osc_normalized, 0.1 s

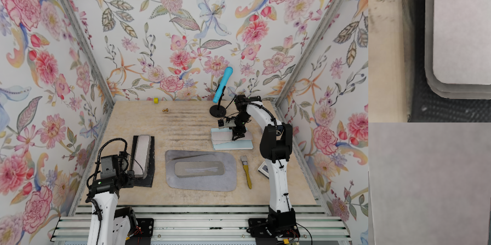R 464 -203 50, -3 20 -98, 100 1 -2, 78. L 186 330 98, 49 2 -87, 3 -100 -1, 39. Camera -124 67 863, 64 1 -77, 0 -100 -1

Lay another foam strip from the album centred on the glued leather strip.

[-0.001, 0.001, 0.004, 0.000, 0.000, 0.000, -0.71, 0.000, 0.000, 0.000, 0.000, 0.000, 0.000, 0.17]
